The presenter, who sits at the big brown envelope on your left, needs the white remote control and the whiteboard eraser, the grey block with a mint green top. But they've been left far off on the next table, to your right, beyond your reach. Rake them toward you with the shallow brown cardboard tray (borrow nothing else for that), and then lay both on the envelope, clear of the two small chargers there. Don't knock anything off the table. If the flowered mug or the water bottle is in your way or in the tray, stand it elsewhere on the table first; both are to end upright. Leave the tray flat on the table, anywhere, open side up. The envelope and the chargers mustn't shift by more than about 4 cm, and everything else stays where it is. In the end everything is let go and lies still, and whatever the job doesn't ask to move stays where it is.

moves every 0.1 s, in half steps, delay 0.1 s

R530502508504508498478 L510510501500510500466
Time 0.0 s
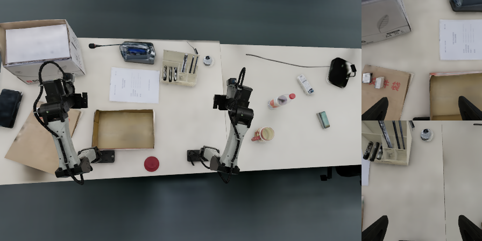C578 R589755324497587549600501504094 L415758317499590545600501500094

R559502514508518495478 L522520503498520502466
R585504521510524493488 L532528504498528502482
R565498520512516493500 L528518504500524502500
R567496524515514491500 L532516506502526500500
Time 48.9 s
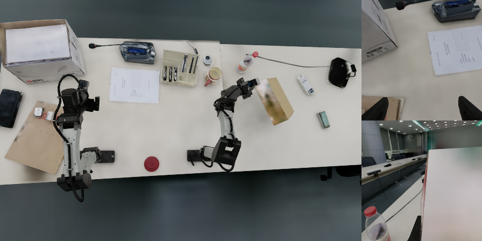C578 R640752345593495537537501407005 L424776324507577563599502487094

R559490542508490495496
R559480548512486493496
R559474552515484491496
R567474554515484489496
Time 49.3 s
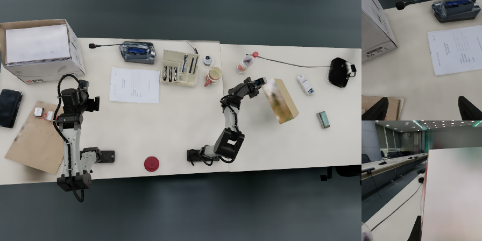C578 R652755349593494536536500407005 L424776324507577563599502487094

R547476543513486491496
R545476545513486491496
R549472547513486489496
R567472552515486489496
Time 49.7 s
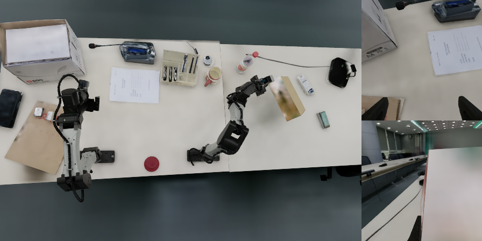C578 R663757354593492537537501407005 L424776324507577563599502487094

R552476539513486489496
R550478541511486489496
R551474545513486489496
R565472554513486487496
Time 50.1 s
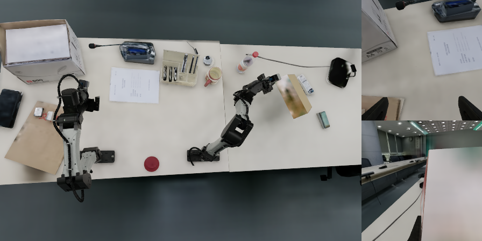C578 R674759358592490537538501407005 L424776324507577563599502487094

R550474541511488489496
R550478539511488489496
R553476543511486489496
R565474550513486487496
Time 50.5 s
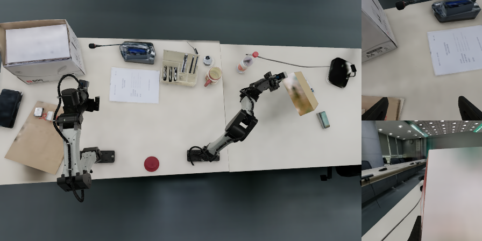C578 R684761363592487538538502408005 L424776324507577563599502487094

R550476539511486489496
R550482539509488491496
R553482543509488489496
R567482552511486489496
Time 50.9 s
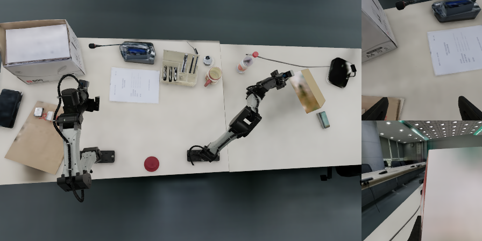C578 R695761367591482538539503408005 L424776324507577563599502487094

R548490539506488492496
R550498537502488494496
R553500543502488494496
R557496550504486492496
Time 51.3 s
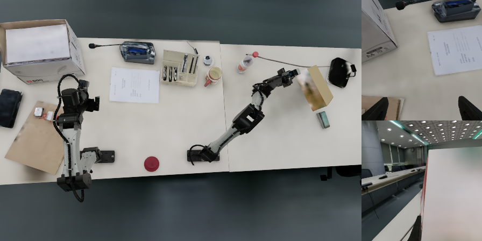C578 R706761371590477537539505408005 L424776324507577563599502487094

R559514546500486496496
R561530544498488500496
R550550541496488504496
R538570538494488508496
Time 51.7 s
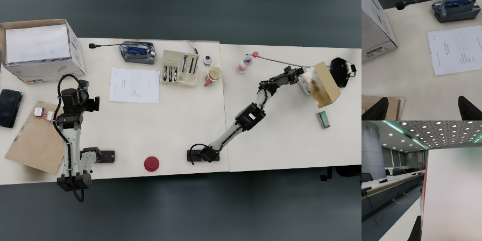C578 R717764375589474537540505408005 L424776324507577563599502487094

R516558533493486510496
R506562530495488512496
R500560526497488512496
R499542522501490508496
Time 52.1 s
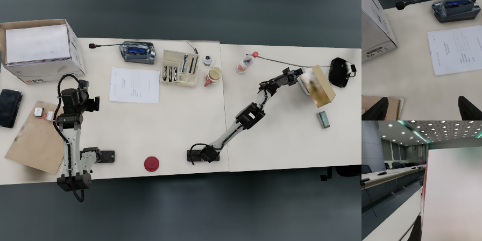C578 R720777377590482540540502409005 L424776324507577563599502487094

R489532517499490514496
R477524511497490518496
R454506499492492526496
R433486490490494533496
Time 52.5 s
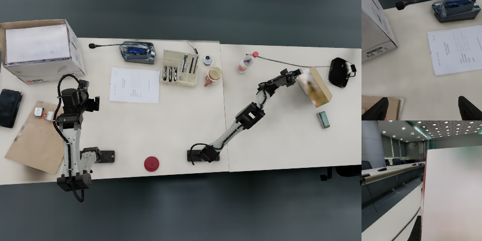C578 R719781377590486542542500409005 L424776324507577563599502487094

R421476479488496537496
R409480480488498537496
R411488482490500531496
R409496478492502530496
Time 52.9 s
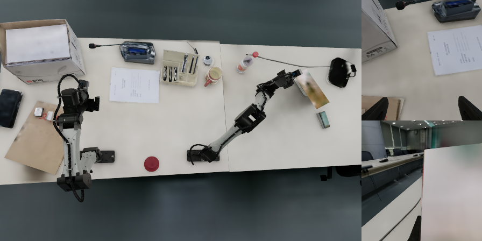C578 R708775372590500543543501410005 L424776324507577563599502487094

R408500472492502526496
R404502466492504526496
R428506473495504522496
R428508473495504520496
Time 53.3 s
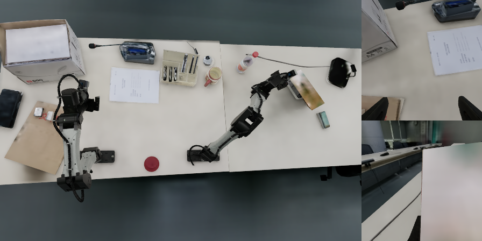C578 R696773368590507543543501410005 L424776324507577563599502487094

R422512467495504518496
R406514458493504520496
R424516469495504518496
R426516469495504516496
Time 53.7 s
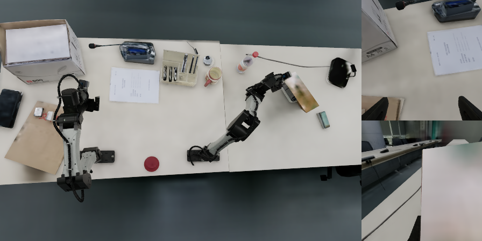C578 R685771363590511543543501410005 L424776324507577563599502487094

R422520463495504516496
R407520454495504516496
R424520465495504514496
R426522465495506514496
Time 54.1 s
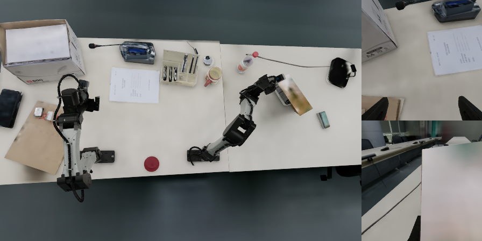C578 R675771359590513543543501410005 L424776324507577563599502487094

R424524461495506512496
R409524452495506512496
R428524461495504512496
R428526459495506512496
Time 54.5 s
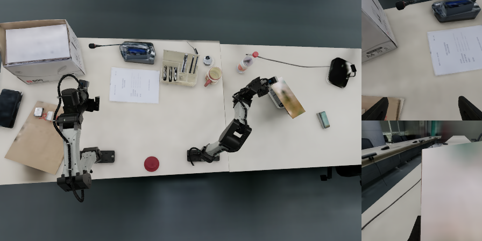C578 R664771354590513542542502409005 L424776324507577563599502487094

R425526455495506512496
R409528448493506512496
R429528457493504512496
R433530458493506510496
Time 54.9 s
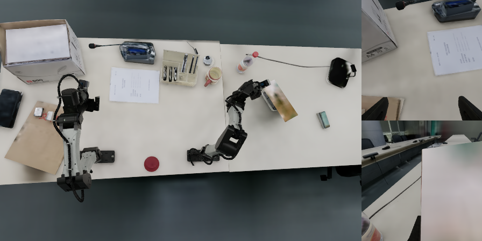C578 R653770350590514542542503409005 L424776324507577563599502487094

R429530451493506510496
R413532444493508510496
R435530454491508509496
R437532452491508509496
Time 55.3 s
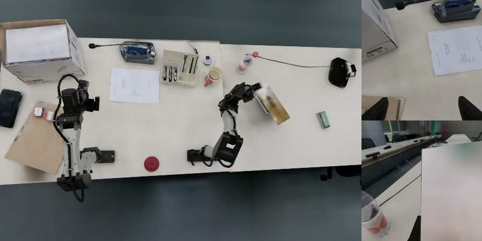C578 R642770345589514543543503410005 L424776324507577563599502487094

R433532446493508510496
R437532448494508508496
R451534453492508507496
R466534460492510507496
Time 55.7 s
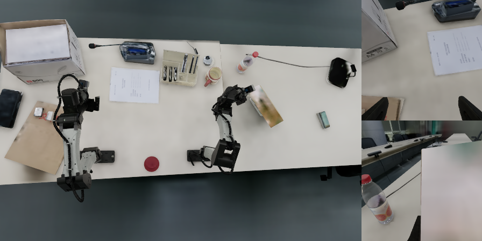C578 R634770341589514543543503410005 L424776324507577563599502487094

R482522467494508508496
R496512474494508508496
R517484485494508508496
R532454496494506506496
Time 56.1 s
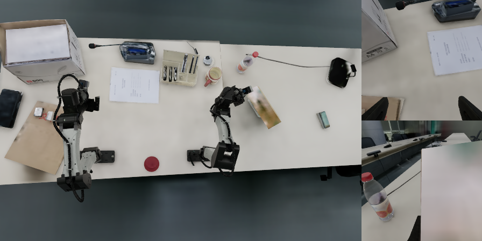C578 R632770340590516542542503409005 L424776324507577563599502487094

R548422507494506506496
R555398516
R549398525496498504496
R542416529490494503496
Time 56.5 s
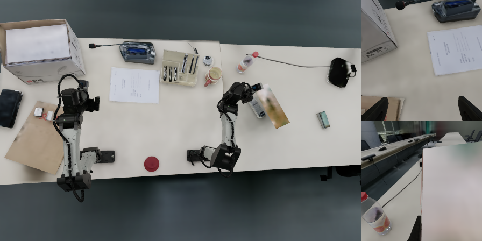C578 R642753341592514536536507407005 L424776324507577563599502487094

R529452524486492505496
R517474519484492505496
R505492512486492505496
R497500508490494503496
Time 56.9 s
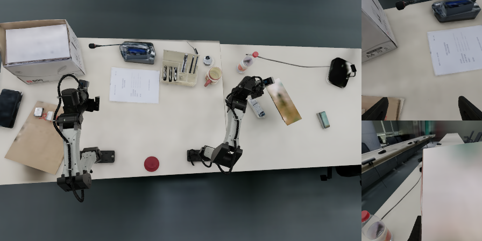C578 R647746344592516537537504407005 L424776324507577563599502487094

R496500506492494503496
R496498504496496502496
R498496504496496502496
R498494504
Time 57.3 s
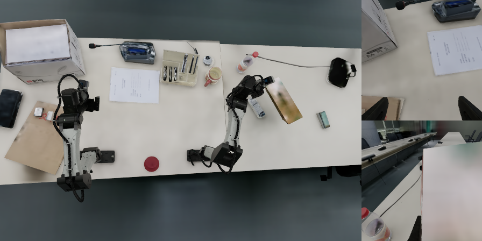C578 R646747344591518537538502407005 L424776324507577563599502487094

R498492502
R498492502
hold
hold
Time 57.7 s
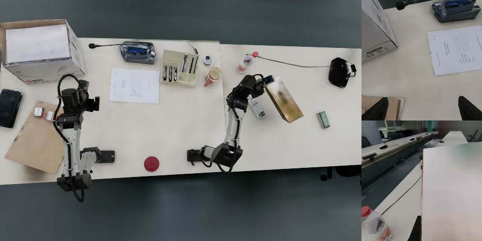C578 R646746345590519539539501408005 L424776324507577563599502487094

hold
hold
hold
R514500497
R526502496
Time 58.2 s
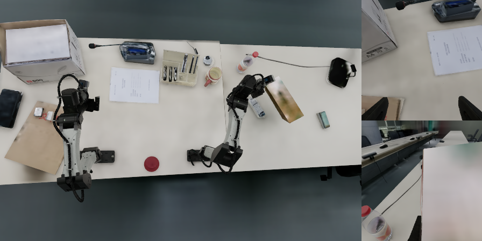C578 R646746345590519539539501408005 L424776324507577563599502487094

R555506491504500496496
R573510491504500494496
R570512494506498492496
R570518498506496492496
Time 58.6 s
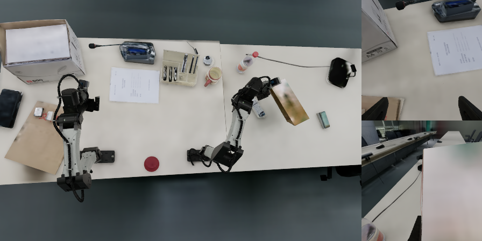C578 R657746341592518535536501407005 L424776324507577563599502487094

R570522502506492492496
R576524501506492492496
R556518504506492492496
R554516503509492491496
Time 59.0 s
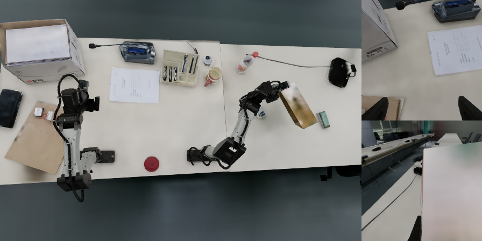C578 R670749339592517534535500406005 L424776324507577563599502487094

R560514506509490491496
R574516501509492491496
R560514500509494491496
R558502502511494489496
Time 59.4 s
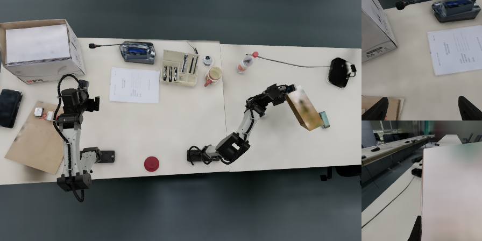C578 R682755337592517535535499406005 L424776324507577563599502487094

R560488506513492485496
R574484503515492485496
R562478500515494485496
R562472502515494483496
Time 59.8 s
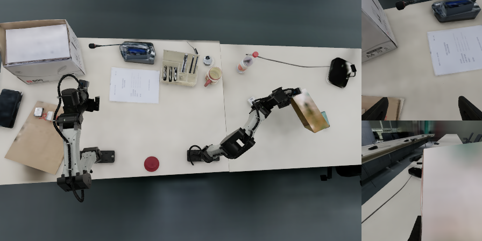C578 R693759335592516535535500406005 L424776324507577563599502487094

R562468506515492481496
R576468507517492479496
R560472502515494481496
R560474500513494483496
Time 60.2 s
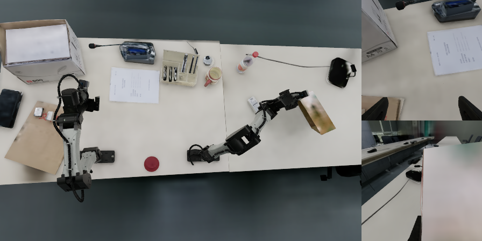C578 R704761334593513535536501407005 L424776324507577563599502487094

R564472502513492481496
R578470503515492479496
R560472500513494481496
R560476500513494483496
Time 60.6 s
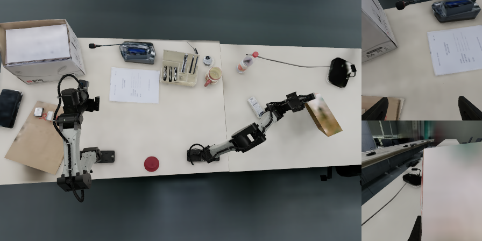C578 R716763332593510536536502407005 L424776324507577563599502487094

R562476504511492481496
R576472503513492479496
R558476498511494481496
R558482496511494483496
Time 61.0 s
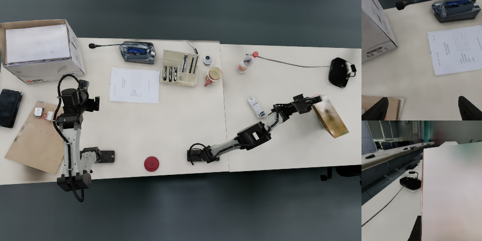C578 R727764331593507536536503407005 L424776324507577563599502487094

R562482500511494483496
R576482503511492481496
R554484501509494483496
R548504501507494486496
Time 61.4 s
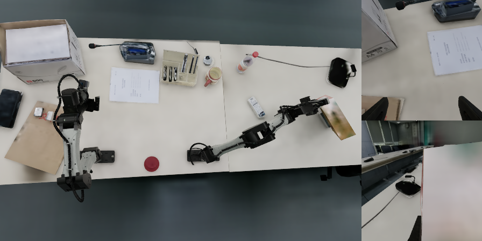C578 R739765330593503537537503407005 L424776324507577563599502487094

R546520503507494490496
R542522509506494492496
R532548508502494498496
R522572507500496504496
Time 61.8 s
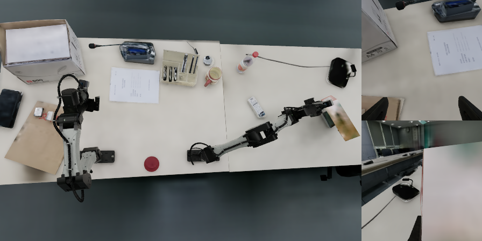C578 R745767330593499537537503407005 L424776324507577563599502487094

R515580509500496506496
R506596506497496514496
R498612502492496524496
R471604490490496533496
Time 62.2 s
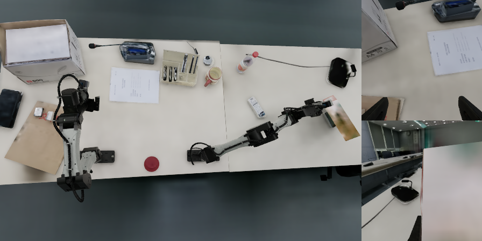C578 R746769330593496538538502407005 L424776324507577563599502487094

R447600477485496541496
R424588465483498545496
R415578457483500551496
R415578455485500551496
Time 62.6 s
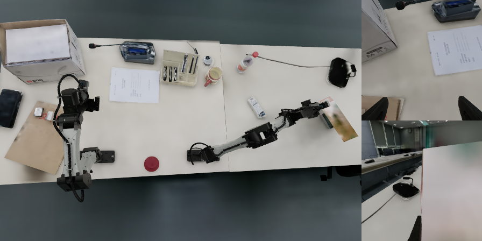C578 R738768327592501539539500408005 L424776324507577563599502487094

R411582454485500549496
R409586452487500547496
R405588452487502545496
R428594461489502543496
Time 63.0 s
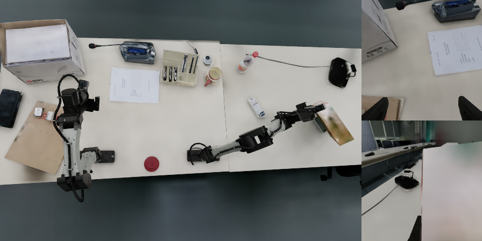C578 R726765321592509539539499408005 L424776324507577563599502487094

R426596461491502542496
R420598459491502542496
R405598450491502542496
R424598459491502540496
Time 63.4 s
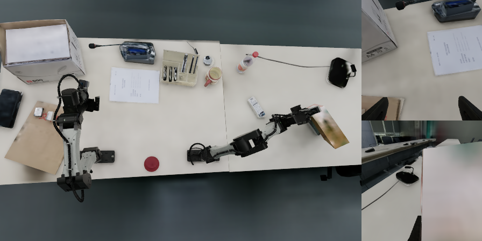C578 R716763316591512539539498408005 L424776324507577563599502487094

R422600459491502540496
R419600457493502540496
R401600450493502540496
R420602459493502540496
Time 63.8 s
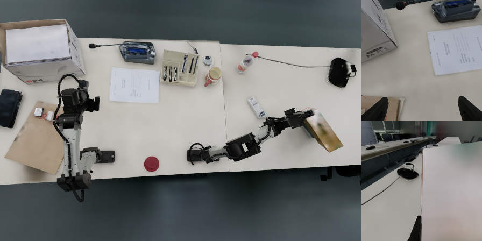C578 R706763311591514539540498408005 L424776324507577563599502487094

R422602459493504540496
R417604457494504538496
R401606448494504538496
R421604457494504538496
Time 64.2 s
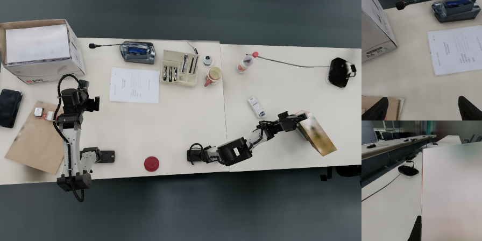C578 R695762305591515539540498408005 L424776324507577563599502487094

R422606459494504538496
R417608457494504538496
R401608448494504538496
R420608459494504538496
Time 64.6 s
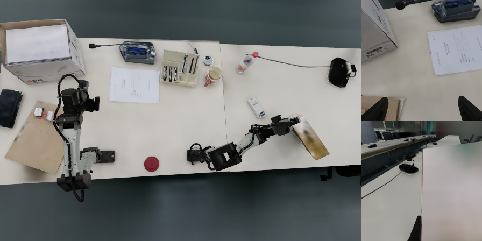C578 R684765300590519539540498408005 L424776324507577563599502487094

R424594461496502534496
R422568459498502524496
R413568454498502524496
R407568452498504524496
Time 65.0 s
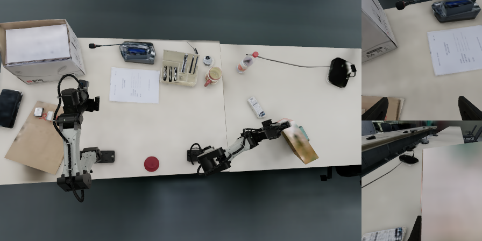C578 R674768295590523538540498408005 L424776324507577563599502487094

R407570454498502524496
R430570464498502524496
R434570468498502524496
R436572468498502524496
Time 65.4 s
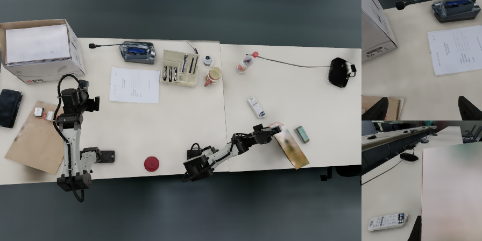C578 R664768289590523538539498408005 L424776324507577563599502487094

R430572466498502524496
R432572468498502524496
R449572475498502524496
R463572482498502524496
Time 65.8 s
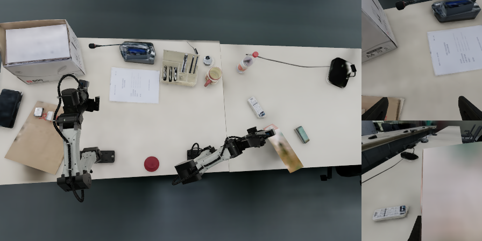C578 R655768285590523538539499408005 L424776324507577563599502487094

R483562491499502522496
R496548498499502522496
R514518507499502520496
R529488514499502520496
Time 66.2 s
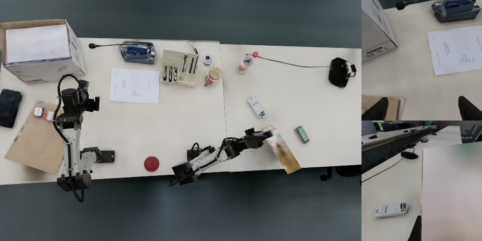C578 R654767285589524538539499408005 L424776324507577563599502487094

R543456521501502518496
R549428523503502512496
R547408523506502504496
R545398521508502499496
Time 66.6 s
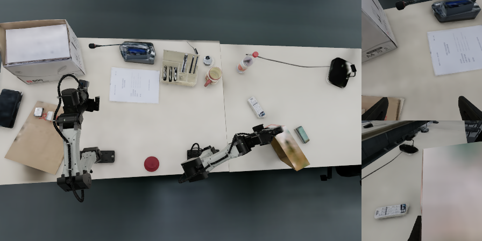C578 R663760289586535536539499408005 L424776324507577563599502487094

R531418516508502497496
R521446511508502499496
R508478504506502502496
R504490502506502502496
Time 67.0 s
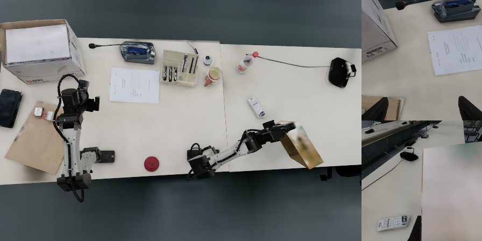C578 R668750291587534537539499408005 L424776324507577563599502487094

R500492500508502501496
R500488500508502497496
R500484500508502497496
R502482502508502495496
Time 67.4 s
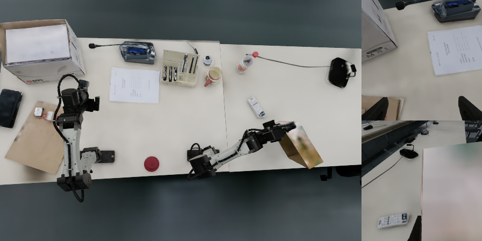C578 R668751291586536536539499408005 L424776324507577563599502487094

R502482500508502495496
R502482500506502494496
R502484502506502494496
R502484502504500494496
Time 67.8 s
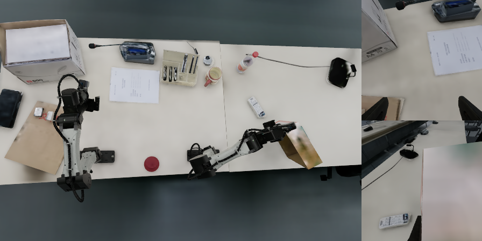C578 R668751291586536536538501408005 L424776324507577563599502487094

R502484500502500494496
R500488500
R500490500
R498492500
